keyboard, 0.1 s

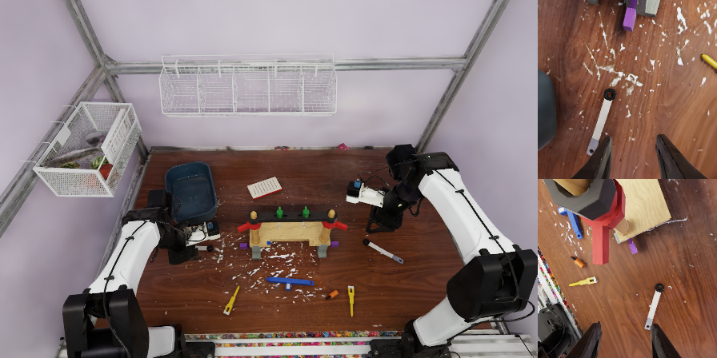R 276 690 405, -31 95 -1, 39 14 91, 42. L -211 780 370, 32 93 18, 29 9 -95, 41. Camera 886, 0 78 63, 100 0 0

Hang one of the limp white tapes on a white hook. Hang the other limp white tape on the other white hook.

R> d8 f18 w7 k1 e2 l4 L> a5 f6 w6 k1 e2 j3
